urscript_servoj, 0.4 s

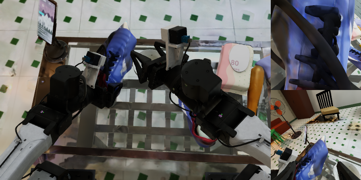R joints 45 71 52 8 5 23, 309 9 312, 75 63 -19, 54 -76 -37, 74. L joints -21 61 35 -12 16 -5, 288 121 164, 62 -52 -59, -49 -84 23, 75. Camera 0 0 869, 35 6 -94, 2 -100 -5
servoj([0.7878, 1.2334, 0.9060, 0.1383, 0.0878, 0.3975]) # right
rq_move(57) # right
servoj([-0.3631, 1.0617, 0.6181, -0.2164, 0.2747, -0.0927]) # left
rq_move(52) # left

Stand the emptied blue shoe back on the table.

servoj([0.7879, 1.2337, 0.9010, 0.1365, 0.0903, 0.3975]) # right
rq_move(56) # right
servoj([-0.4059, 1.0896, 0.7247, -0.6462, 0.0717, -0.2192]) # left
rq_move(159) # left
